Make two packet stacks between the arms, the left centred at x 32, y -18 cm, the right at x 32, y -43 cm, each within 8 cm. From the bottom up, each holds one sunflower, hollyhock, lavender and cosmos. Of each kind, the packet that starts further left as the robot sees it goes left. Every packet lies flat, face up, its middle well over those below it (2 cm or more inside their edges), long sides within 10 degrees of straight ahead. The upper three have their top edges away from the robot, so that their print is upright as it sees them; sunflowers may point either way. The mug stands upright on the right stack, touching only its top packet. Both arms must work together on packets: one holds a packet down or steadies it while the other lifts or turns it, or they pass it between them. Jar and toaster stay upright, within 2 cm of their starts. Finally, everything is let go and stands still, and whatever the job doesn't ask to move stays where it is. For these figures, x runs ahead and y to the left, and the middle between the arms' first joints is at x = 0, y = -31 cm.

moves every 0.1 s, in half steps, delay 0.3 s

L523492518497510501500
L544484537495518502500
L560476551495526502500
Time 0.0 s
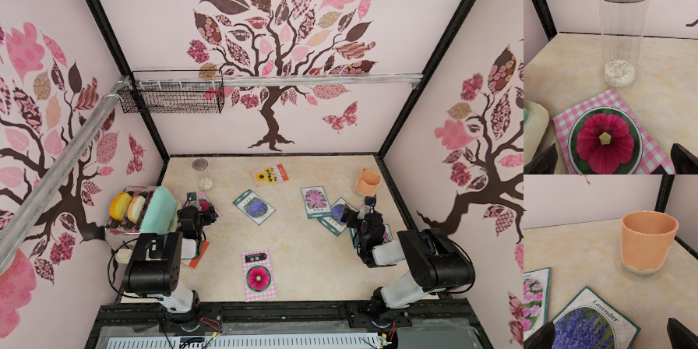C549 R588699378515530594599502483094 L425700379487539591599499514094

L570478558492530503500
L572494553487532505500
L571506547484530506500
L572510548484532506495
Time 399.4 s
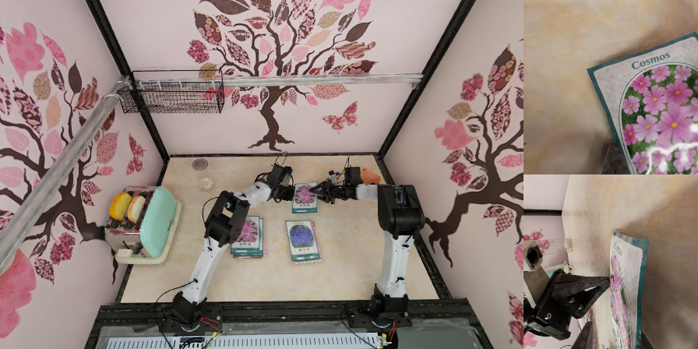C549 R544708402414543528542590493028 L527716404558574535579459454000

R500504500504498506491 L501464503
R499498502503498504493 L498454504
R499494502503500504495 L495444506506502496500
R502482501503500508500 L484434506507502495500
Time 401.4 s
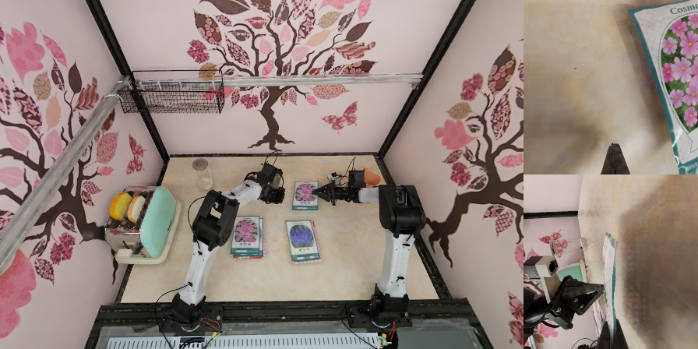C549 R546706401409532528530595490003 L514713396552580528583461460000

R499456506512498503500 L505418522520504485500
R499456506512498503500 L505418522520504485500
R501456507512500503500 L506418520520504485500
R501456507512500503500 L506418520520504485500
R502462505512500503500 L505418522520504485500
R500470504508498502500 L506418520520504485500
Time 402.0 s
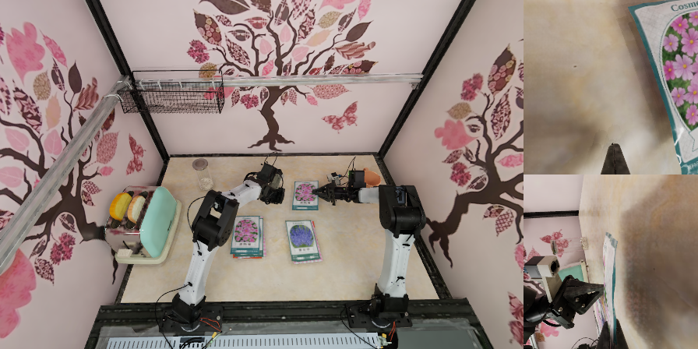C549 R546705401409531528530595490003 L514713396552580528582460459000

R499476502506498501500 L505418522520504485500
R499478502506498501500 L506418520520504485500
R499476502506498501500 L506418520520504485500
R499476502508498502500 L506418520520504485500
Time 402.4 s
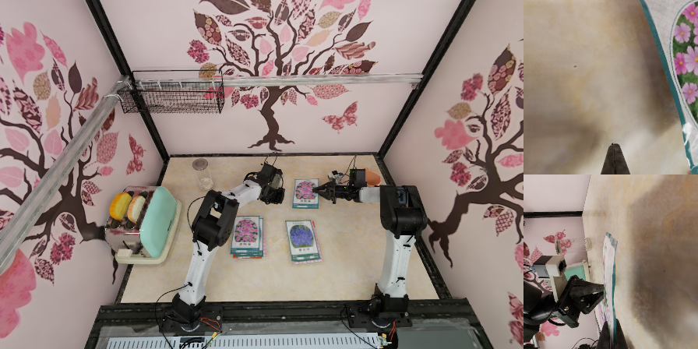C549 R546703402409530528529595492003 L514713396552580528582460459000

R499476502508498502500 L505418522520504485500
R499476502508498502500 L506418520520504485500
R501478503506500501500 L506424520520504485500
R501476503508500502500 L507436519519504489500
R501478503506500501500 L506444516516504490500
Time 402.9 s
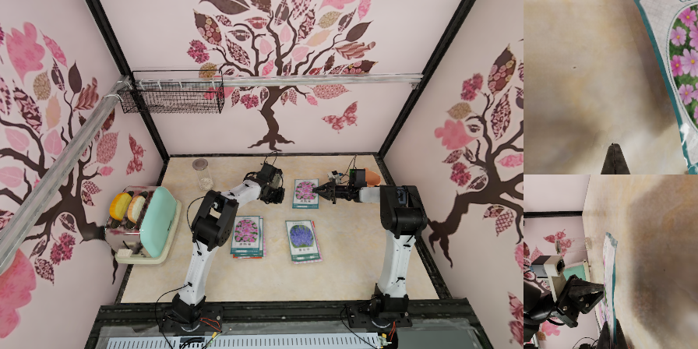C549 R546703402409530528529595492003 L514712396553580529582460459000

R501482503506500501500 L504446515516502490500
R499484502 L504446515514502489500
R499486502 L505446513514502489500
R499484502 L504444515514502489500
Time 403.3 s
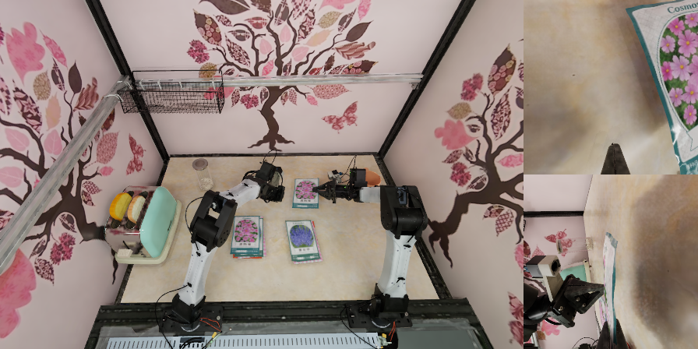C549 R546702402409530528529596493003 L514710397554578530581460458000

R500486500 L504444515514502489500
R500486500 L504444515514502489500
R500486500 L504442515516502490500
R500486500 L504444515516502490500
R500486500 L504448515513502491500
R499486502 L505458513511502492500
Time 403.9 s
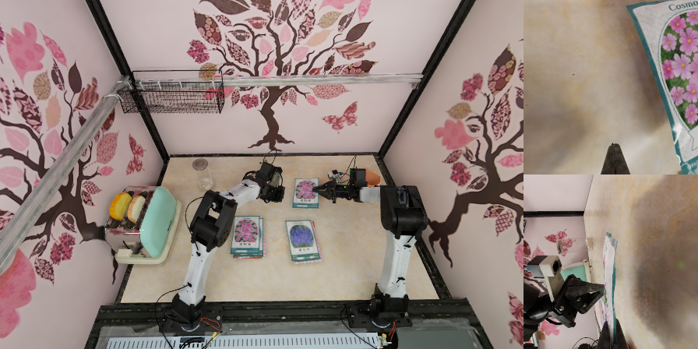C549 R546702402409530529529596493003 L514710397555578530581460457000

R501490503 L504464511510502494500
R500496500 L504464511509502495500
L504464511509502495500
L504464511509502495500
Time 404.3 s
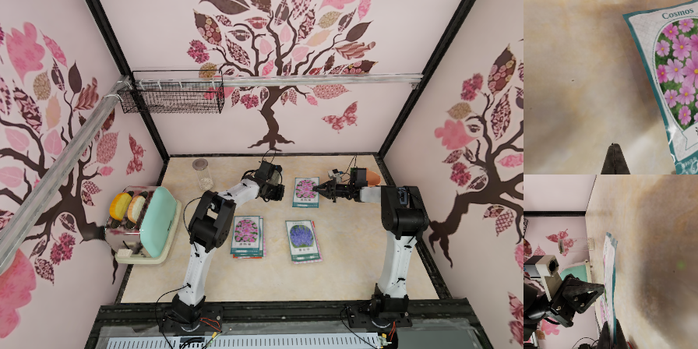C549 R546700402409529529529596495003 L514708397556577532580459456000

L504464511509502495500
L504464511509502495500
L504466511509502495500
L505468509507502495500
L503476508506502496500
L504484506
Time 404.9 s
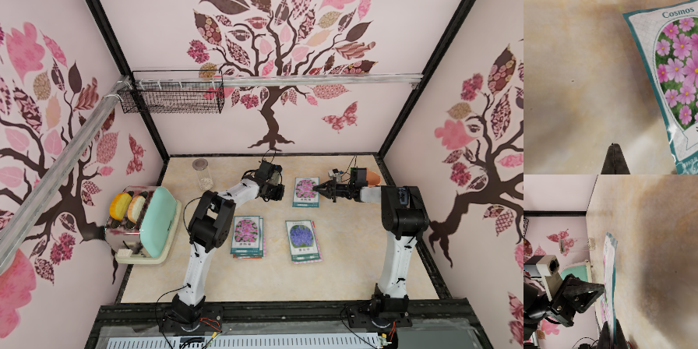C549 R546700402409529529529596495003 L514707398556576532580459456000

L502488505
L502488505
L482474491504496500515
L460460476505492504515
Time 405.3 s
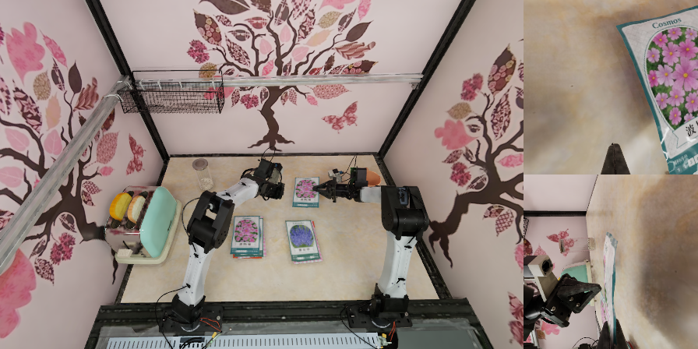C549 R546700402409529529528596495003 L515705398557575533579459455000

L440450462505490509511
L451462472505490509500
R499484484499498497500 L446478470503490512516
R496466467500496496500 L437496461499488515516
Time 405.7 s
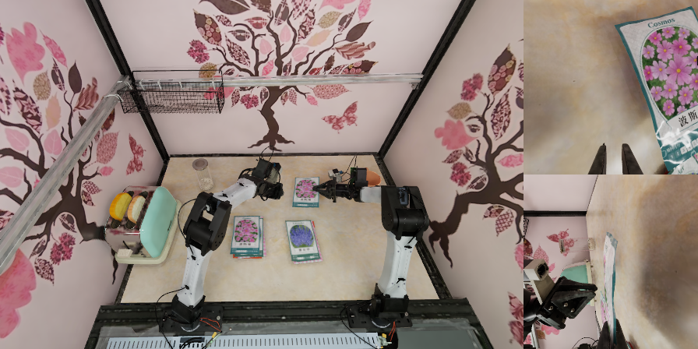C549 R546700402409529529528596495003 L512700396557575535580460455014

R496452454498494495500 L422502449496486518508
R496466462500494496500 L439500466498488514500
R493480454496492494500 L440490469500488513516
R492494443492492494500 L436494463499488515516
